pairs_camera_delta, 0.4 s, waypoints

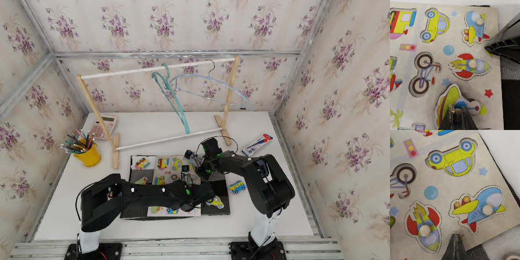R 10 195 948, -48 36 80, 43 -69 58, 0. L -39 255 874, -7 3 100, 100 -6 7, 12. Camera 875, 1 -65 -76

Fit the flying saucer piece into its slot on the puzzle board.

R: position x=+6 y=+12 z=+3 rotation rx=-2.0 ry=+1.7 rz=-1.0 | L: position x=-2 y=+3 z=+5 rotation rx=+0.0 ry=-1.0 rz=-1.2 grip=-12
